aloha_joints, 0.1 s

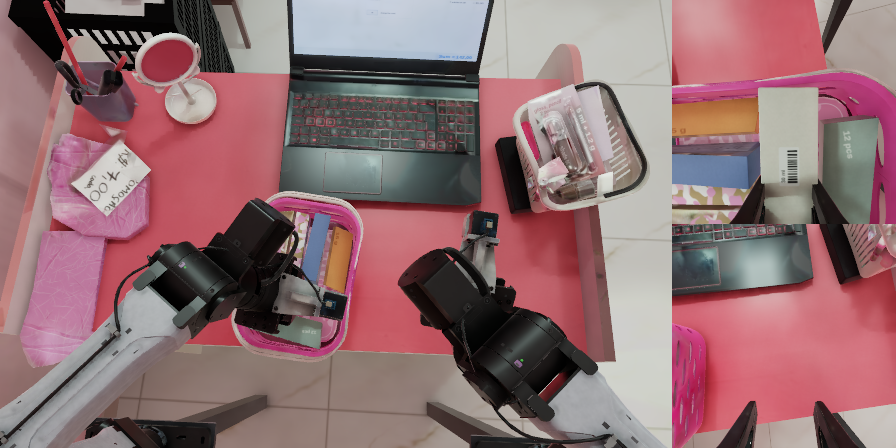R joints 44 78 70 -62 24 48, 258 -152 183, 50 -7 -86, -14 -99 0, 41. L joints -37 89 71 -57 17 63, 233 72 138, 2 -39 -92, -98 19 -11, 30. Camera 144 -8 844, 27 4 -96, 4 -100 -3
[-0.646, 1.556, 1.246, -0.993, 0.302, 1.099, 0.32, 0.773, 1.366, 1.214, -1.075, 0.411, 0.833, 0.44]

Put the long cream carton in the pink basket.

[-0.640, 1.548, 1.195, -0.949, 0.304, 1.104, 0.27, 0.773, 1.366, 1.214, -1.075, 0.411, 0.833, 0.44]
